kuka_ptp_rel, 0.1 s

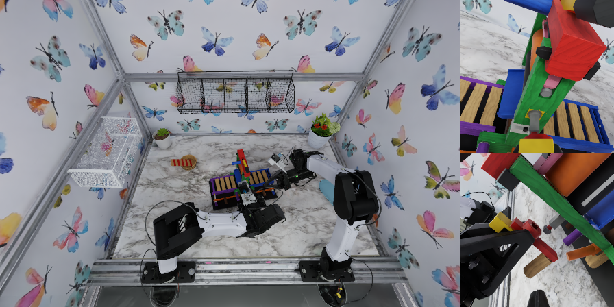R joints 10 111 77 -65 -72 -51, 296 -89 156, -21 93 -30, 71 -7 -71, 0. L joints -71 104 62 -9 -70 -70, 278 -11 152, 96 10 -26, 19 -93 33, 19. Camera -117 68 881, 63 0 -78, -1 -100 0

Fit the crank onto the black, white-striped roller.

R: PTP_REL {A1 -0.26, A2 0.78, A3 0.54, A4 -2.62, A5 0.08, A6 0.49}
L: PTP_REL {A1 0.01, A2 0.00, A3 0.29, A4 -0.67, A5 0.13, A6 -0.42}
L: GRIP(0.0)
